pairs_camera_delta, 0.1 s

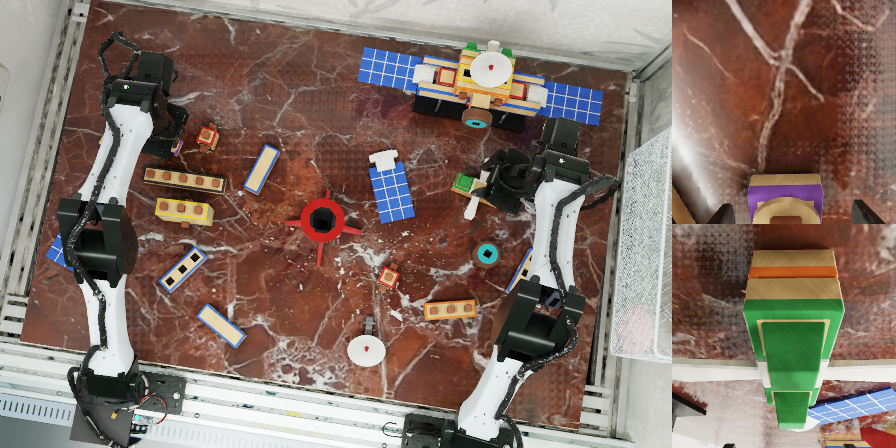R 269 -78 1321, -46 -5 89, -39 91 -15, 47. L -320 -159 1389, -1 17 99, 34 -93 16, 51. Camera 1361, 0 -17 -98

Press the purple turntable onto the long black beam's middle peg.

R: grip=+1 | L: position x=-2 y=+3 z=+8 rotation rx=-0.3 ry=+0.5 rz=+0.0 grip=-4
